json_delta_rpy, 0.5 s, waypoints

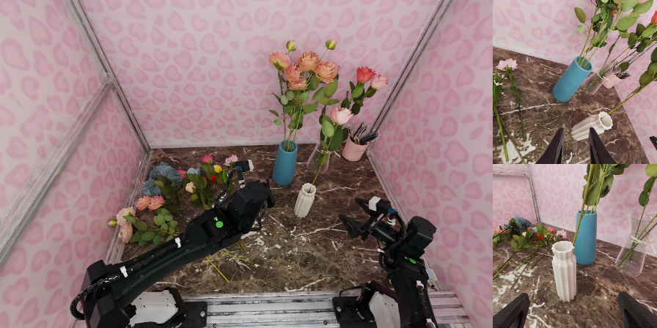R 251 -272 205, 78 61 -10, 62 -79 0, 89. L 296 17 304, 86 -37 -36, -18 -87 46, 26. Camera -96 71 876, 63 -1 -77, -3 -100 -1

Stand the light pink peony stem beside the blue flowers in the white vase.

{"right": {"position": {"x": -0.2, "y": 0.2, "z": 0.0}, "rotation": {"roll": 0.0, "pitch": 0.0, "yaw": 0.1}}, "left": {"position": {"x": -23.2, "y": 148.1, "z": -82.7}, "rotation": {"roll": 5.9, "pitch": 25.6, "yaw": 27.7}}}
